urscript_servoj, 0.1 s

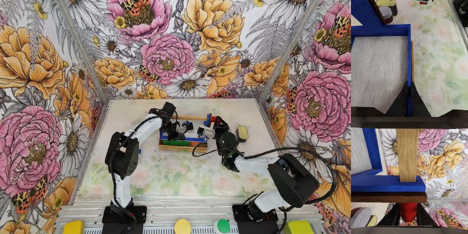R joints 33 87 33 55 34 -90, 398 -159 213, 100 -1 0, 0 0 100, 30. L joints -27 112 91 -52 37 62, 338 22 127, -7 -64 -77, -100 9 1, 5. Camera -126 71 889, 63 -1 -78, -1 -100 0
servoj([0.5765, 1.5202, 0.5752, 0.9573, 0.5851, -1.5687]) # right
rq_move(174) # right
servoj([-0.4646, 1.9563, 1.5911, -0.9134, 0.6382, 1.0902]) # left
rq_move(242) # left

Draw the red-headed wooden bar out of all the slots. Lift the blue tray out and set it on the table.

servoj([0.5132, 1.4654, 0.5335, 0.9416, 0.5210, -1.5713]) # right
rq_move(255) # right
servoj([-0.4645, 1.9506, 1.5829, -0.8884, 0.6373, 1.0864]) # left
rq_move(255) # left
